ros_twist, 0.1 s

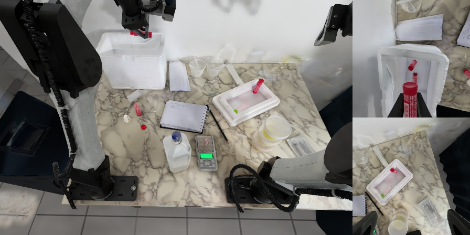R 258 -351 312, 46 -13 -88, -27 -96 0, 94. L 431 119 230, 25 -17 -95, -97 -4 -24, 17. Camera -83 6 560, 52 2 -86, 2 -100 -1

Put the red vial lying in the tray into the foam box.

right_twist: {linear: {x: 0.000, y: 0.000, z: 0.000}, angular: {x: 0.00, y: 0.00, z: 0.00}}
right_gripper: {position: 0.094}
left_twist: {linear: {x: 0.030, y: 0.075, z: -0.011}, angular: {x: 0.05, y: -0.04, z: 0.00}}
left_gripper: {position: 0.004}
